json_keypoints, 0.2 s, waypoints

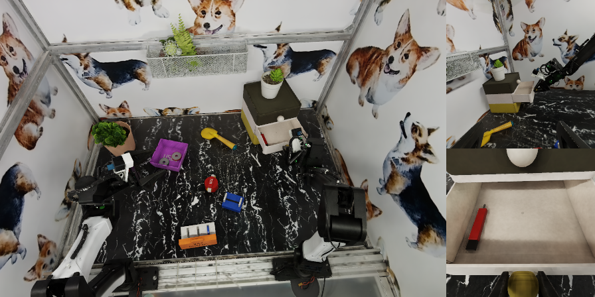R 445 -331 113, 84 19 -51, 22 -98 -1, 29. L 277 161 333, 41 -90 15, -89 -43 -17, 75. Camera -110 -26 954, 56 -3 -83, -6 -100 -1
{"right": {"points": [344.8, -353.9, 174.2, 439.7, -306.8, 112.8, 450.5, -354.4, 112.4]}, "left": {"points": [227.5, 268.5, 315.8, 234.7, 139.9, 325.4, 319.2, 181.3, 341.6]}}

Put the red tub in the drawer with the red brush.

{"right": {"points": [345.4, -354.4, 173.1, 440.8, -311.6, 110.7, 449.9, -351.6, 110.7]}, "left": {"points": [227.6, 268.5, 316.0, 234.5, 139.8, 325.4, 319.4, 181.4, 342.0]}}
